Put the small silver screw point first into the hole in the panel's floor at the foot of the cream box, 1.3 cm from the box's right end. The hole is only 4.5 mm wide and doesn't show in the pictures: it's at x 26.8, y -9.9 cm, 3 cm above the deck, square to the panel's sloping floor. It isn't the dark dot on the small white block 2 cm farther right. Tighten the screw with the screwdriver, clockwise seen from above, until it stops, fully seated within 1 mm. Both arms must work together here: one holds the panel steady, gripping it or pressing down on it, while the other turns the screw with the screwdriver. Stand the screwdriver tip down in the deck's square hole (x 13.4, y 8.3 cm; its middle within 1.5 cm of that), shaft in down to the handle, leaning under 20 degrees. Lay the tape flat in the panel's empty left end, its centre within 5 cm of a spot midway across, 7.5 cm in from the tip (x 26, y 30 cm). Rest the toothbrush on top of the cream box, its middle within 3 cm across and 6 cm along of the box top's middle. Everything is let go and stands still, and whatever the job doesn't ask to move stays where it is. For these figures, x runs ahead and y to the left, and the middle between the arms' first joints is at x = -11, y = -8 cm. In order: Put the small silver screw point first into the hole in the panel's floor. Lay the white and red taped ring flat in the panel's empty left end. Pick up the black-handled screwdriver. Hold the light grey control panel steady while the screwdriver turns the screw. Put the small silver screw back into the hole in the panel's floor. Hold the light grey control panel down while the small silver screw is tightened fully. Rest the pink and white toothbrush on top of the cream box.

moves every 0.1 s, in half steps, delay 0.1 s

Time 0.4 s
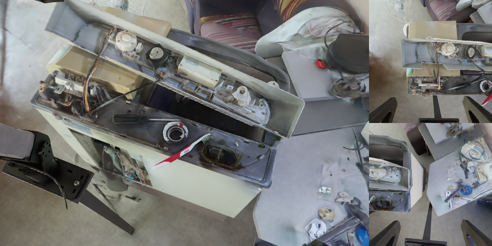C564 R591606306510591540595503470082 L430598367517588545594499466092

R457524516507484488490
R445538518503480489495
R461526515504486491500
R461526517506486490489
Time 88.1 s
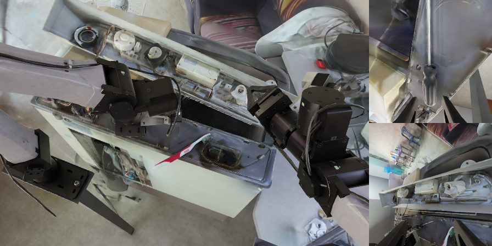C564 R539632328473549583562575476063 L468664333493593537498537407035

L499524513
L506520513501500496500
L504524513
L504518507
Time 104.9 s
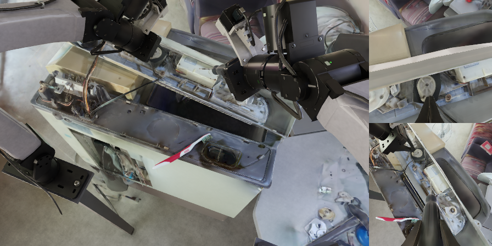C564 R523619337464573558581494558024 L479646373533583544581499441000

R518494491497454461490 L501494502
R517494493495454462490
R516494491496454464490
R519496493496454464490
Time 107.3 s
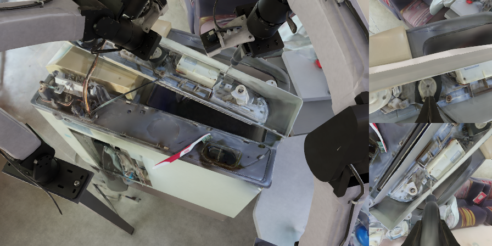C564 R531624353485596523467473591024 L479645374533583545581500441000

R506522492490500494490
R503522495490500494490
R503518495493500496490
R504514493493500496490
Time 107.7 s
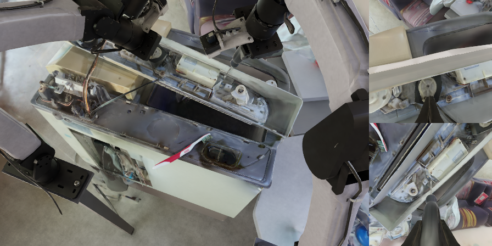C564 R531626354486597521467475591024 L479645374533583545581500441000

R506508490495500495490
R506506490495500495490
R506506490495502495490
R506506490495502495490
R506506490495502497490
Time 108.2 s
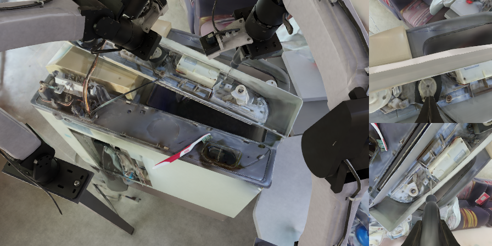C564 R532627354487597520466476591024 L479645374533583545581500441000

R504504493
R502504493
R500504492
R500504494
R502504493
R502504493
R500504494
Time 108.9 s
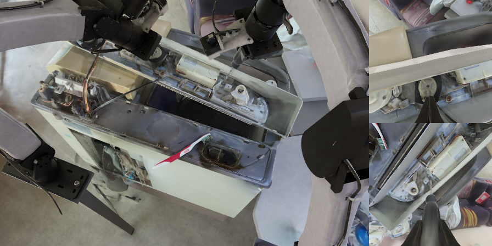C564 R532627354487597520466476591024 L479645373533583545581500441000

R500504494
R501504496
R501504498
hold
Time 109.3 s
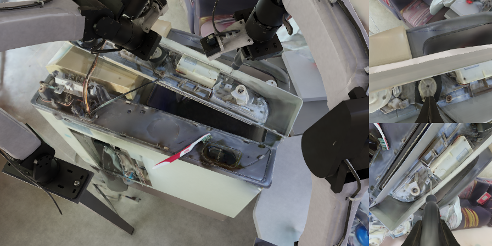C564 R532628353488597519467478592024 L479645373533583545581500441000

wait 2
L500506508
L500514516497498503500
L501520525495496505500
L504528528493496506500
R494500502 L503532526493496506500
R491504505 L499536519493496506500
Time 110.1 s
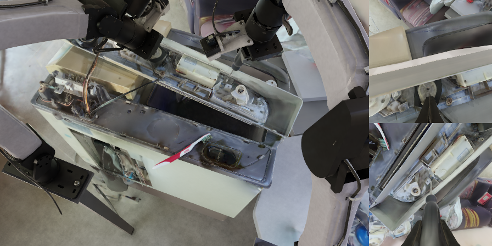C564 R532628353488597519467478592024 L480645374532583545581500442000

R491504505 L498526515495498505500
R490506507 L500526515495498505500
R486508510 L500530515493498506500
R484508511 L500530515493498506500
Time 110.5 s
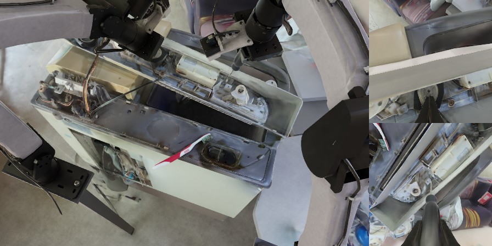C564 R532628353488597519468478592024 L480648375531585543581500442000

R482506511 L499530513493498506500
R481502514 L499528513495498505500
R482498516 L499526513495498505500
R486496516 L499522513495498504500
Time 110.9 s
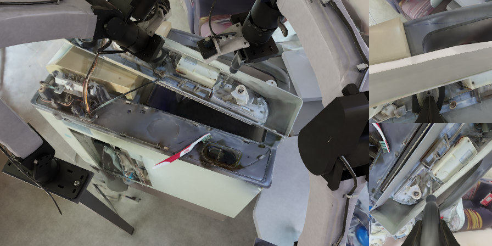C564 R531631353488598517468480593024 L480651375529586541581500442000

R488492516506498500490 L499522513
R490486515506498500490 L499522513
R490484515509498502490 L497520513497498503500
R491486513506498500490 L497520513497498505500
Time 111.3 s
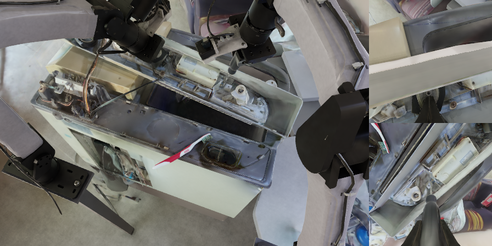C564 R530632354488598516467481593024 L480651375529586541581500442000

R493490510506498500490 L497520511
R494490510 L495520505
R497498505 L493520504
R499498504 L492518502
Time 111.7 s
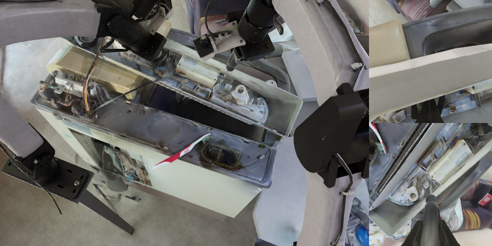C564 R529630354488598518467479592024 L481651376529586541581500442000

R501498504 L492518502
R499498504 L492518500
R499498504 L492518500
L492518500
L492518500
L492518500
L492518500
R500500500501488498490 L492518500
R500500500503476495490 L492518500
R500500500504464493490 L492518500
R500502500506458492490 L492518500
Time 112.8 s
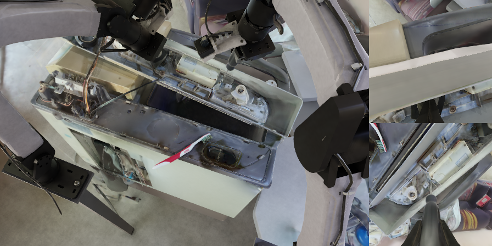C564 R529630355488598518462478590024 L481651376529586541581500442000

R500502500506454490490 L492518500
R502504499506454490490 L492518500
R502504499504466493490 L492518500
R500504500503478495490 L492518500
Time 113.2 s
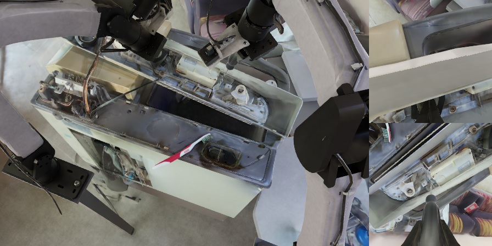C564 R529630355488598519445478580024 L481651376529586541581500442000

R502504499501488498490 L492518500
R502504499499492498490 L492518500
L492518500
L492518500
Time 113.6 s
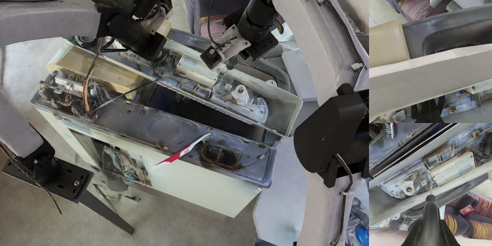C564 R529630355488597519440478577024 L481651376529586541581500442000

L492518500
L492518500
L492518500
L492518500
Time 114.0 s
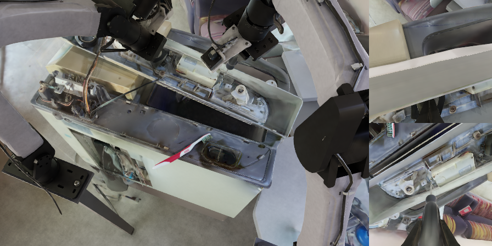C564 R529630355488598519438478575024 L481651376529586541581500442000

L492518500
L492518500
L492518500
L492518500
R500500500 L492518500
L492518500
R498500501 L492518500
L492518500
L492518500
R496500501 L492518500
L492518500
L492518500
L492518500
L492518500
L492518500
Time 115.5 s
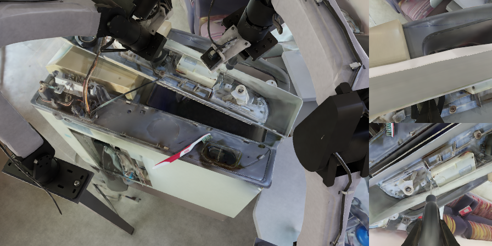C564 R529630355488598519438478575024 L481651376529586541581500442000

L492518500
L492518500
L492518500
L492518500
L492518500
L492518500
L492518500
L492518500
L492518500
R502494499502500501490 L492518500
R504488499 L492518500
R506484498504500501490 L492518500
R508480498 L492518500
R508474498507500502490 L492518500
R510470497509502502490 L492518500
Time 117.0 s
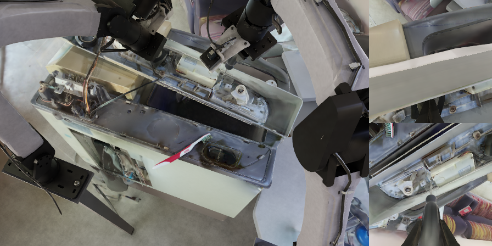C564 R529630355488597519438478575024 L481651376529586541581500442000

R512466497509502502490 L492518500
R513462494509502502490 L492518500
R513462494509502502490 L492518500
R511464495509502502490 L492518500
R511462495509502502490 L492518500
R509462495509502502490 L492518500
R509462495509502502490 L492518500
R511464495509502502490 L492518500
R509466493509500502490 L492518500
R509472493507500502490 L492518500
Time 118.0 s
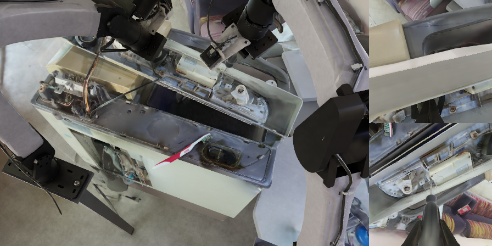C564 R529628355487597521438476575024 L481651376529586541581500442000

R507488496 L492518500
R506506498 L492518500
R504518501 L492518500
R502520499 L492518500
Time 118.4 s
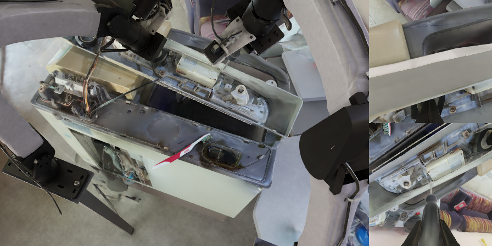C564 R530623355486596525439472574024 L481651376529586541581500442000

R499520498 L492518500
R499518498 L492518500
R498514501 L492518500
R498508501 L492518500
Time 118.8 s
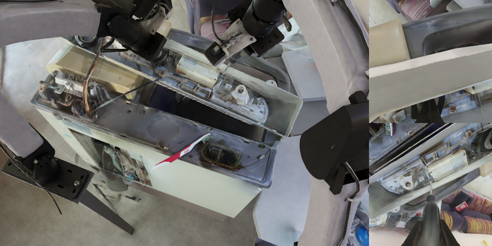C564 R530624354487596524439473575024 L481651376529586541581500442000

R498508501 L492518500
R499508502 L492518500
R499508502 L492518500
R500502492 L492518500
R503494481 L492518500
R504488470 L492518500
R507472465 L492518500
R506452461509500502490 L492518500
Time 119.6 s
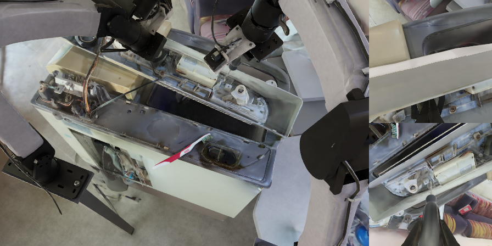C564 R531628352488598519438478576024 L481651376529586541581500442000

R508436460514500504490 L492518500
R512430455516500504490 L492518500
R516434452516502504490 L492518500
R521436450516504504490 L491500496501498502500
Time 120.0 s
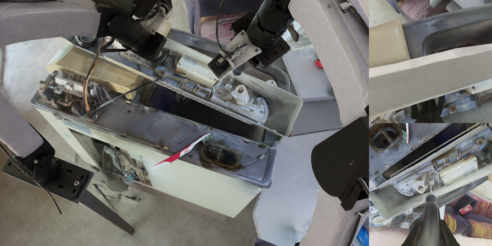C564 R532624345488597519438477575024 L481651376529586541581500442000

R525438449516504504490 L490480494505500496500
R533440447516508504490 L490462488511498495500
R541442445516510504490 L492442479516496491500
R552454442513516503490 L509430464521490494500
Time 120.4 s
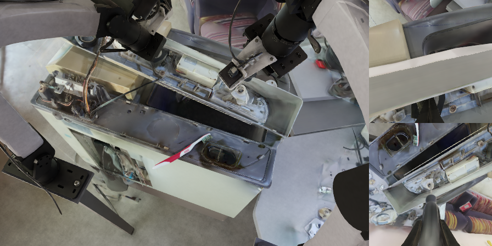C564 R537618337488597522440475576024 L480650376530586542582500442000

R560466441511520501490 L526426451526484497500
R546474456509516502490 L528448453521484500500
R547480460509518502490 L524454452519478503500
R552484456509520502490 L519448457522470504500
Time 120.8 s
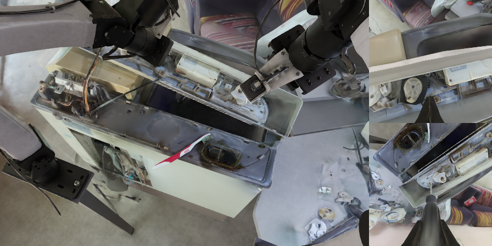C564 R545615328489596524446474580024 L485644370530582549582504443000

R547484460506518500490 L514446469521472502500
R551478459509520502490 L532442466525472499500
R553480454508520500490 L533452470525468499500
R546488456506518500490 L526464476521472500500
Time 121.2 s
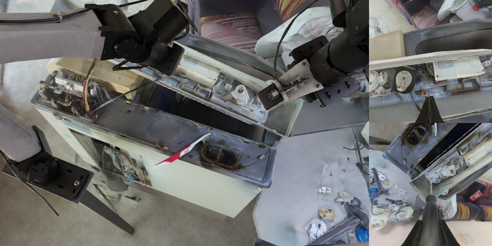C564 R554616322492596525454474585024 L491639362523578558587511452000

R525484470506510500490 L539484477521476500500
R504482486508504500490 L545494483521476502500
R500486492 L535492490519480501500
R498486492 L546494485518484499500
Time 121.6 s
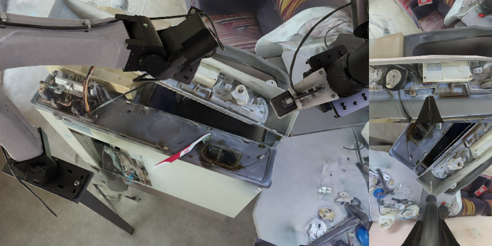C564 R558615318493596526460473588024 L500640358516574565590516460000

R498486492 L549494488520482496500
R500486492 L542488494518484497500
R498486494 L550498486518486497500
R499490496 L552498485518484499500
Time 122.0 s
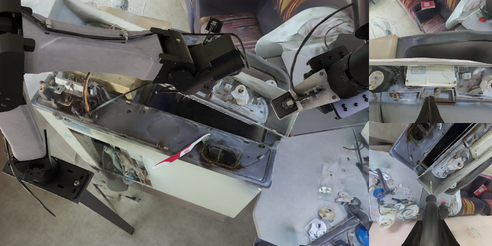C564 R558615317493596527460472587024 L508643356513571569592518465000

L543492490518488497500
L548500485518488499500
L549500482519486501500
L542494488518488499500
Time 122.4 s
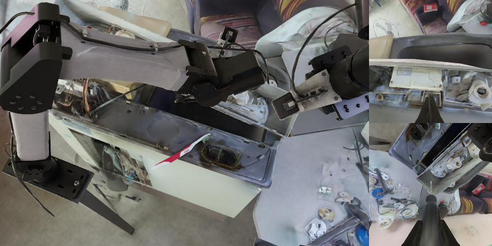C564 R558614317493596529460471587024 L517646355510568573593519470000

L536506488517490501500
L524510491517490501500
L522502498516490500500
L510510499513494501500
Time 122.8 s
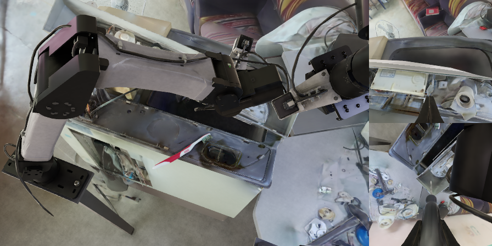C564 R558614317493596529460471587024 L525650354508565576595519474000

L501510504513496501500
L499502504513496501500
L498510507511496501500
L494516508511496501500
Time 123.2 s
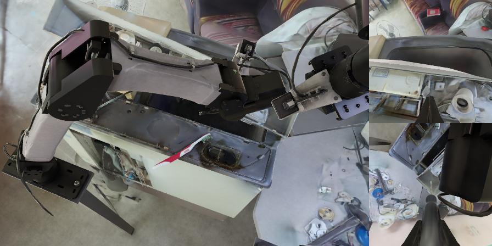C564 R558614317493596529460471587024 L526653354506564577595520475000

L494516510510498499500
L491512507511498501500
L490512507509498504500
L490512509509498504500
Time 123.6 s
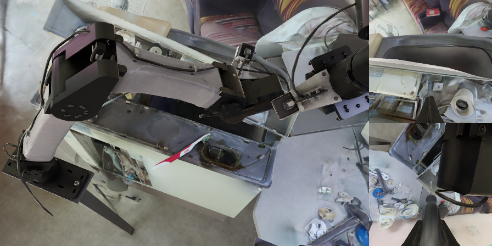C564 R559614317494596529460471587024 L527655354507563577595519475000

L487516512509498504500
L485520513508498506500
L485516513508498506500
L488510510508498506500
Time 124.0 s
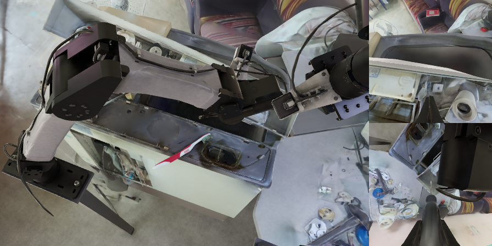C564 R559614317494596529460471587024 L527657355508563577595518476000

L487506506508498506500
L489504505508500506500
L488504503508500506500
L487504504508498506500
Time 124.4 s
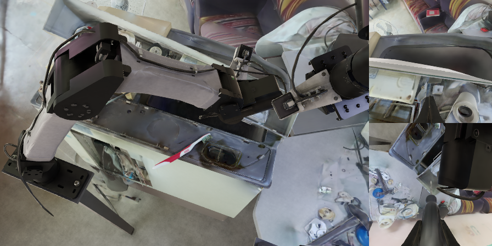C564 R559614317494596529460471587024 L527658356508563577595518476000

L488500503508498506500
L493498504505498505500
L494498502
L496500499
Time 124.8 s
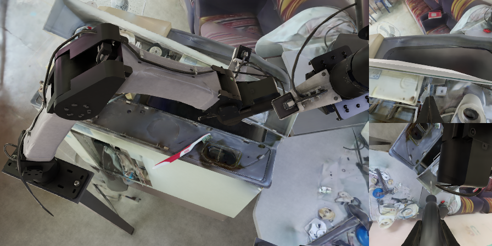C564 R559614317494596529460471587024 L526658357506561579595520477000

hold
hold
L499502496
L499502496
hold
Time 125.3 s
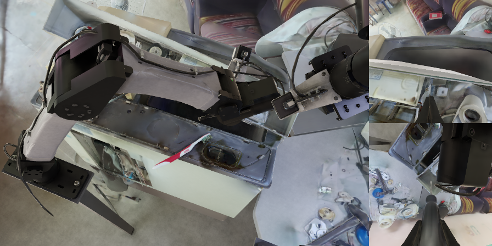C564 R559614317494596529460471587024 L526658357506560580595521478000

hold
hold
hold
hold
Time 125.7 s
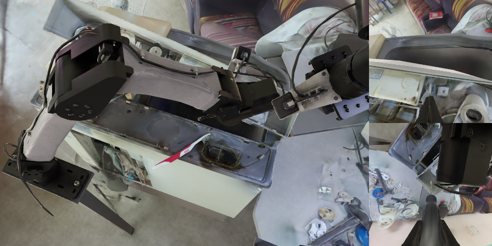C564 R559614317494596529460471587024 L525658357505560580595522478000

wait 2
L504500507
L504502513503500497500
L505504517
L504506522503498497500
L503506526505496496500
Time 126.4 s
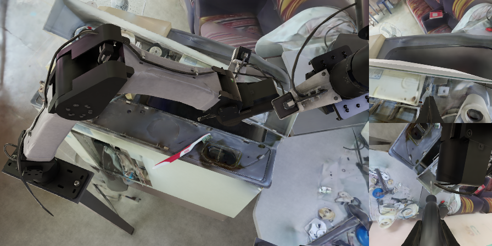C564 R559614317494596529460471587024 L525659357505560580595523477000

L504506530505496496500
L506502529507496494500
L511496530509498493500
L511492524508498492500
